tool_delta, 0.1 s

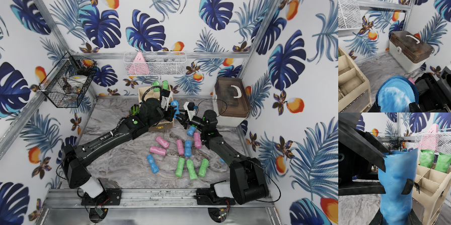R 34 594 470, -88 -3 47, 47 1 88, 26. L 27 548 478, 66 28 70, 75 -19 -63, 26. Camera 886, 0 78 62, 100 0 0

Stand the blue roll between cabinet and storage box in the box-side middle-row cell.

R500500500500500500536 L510504500497502500474
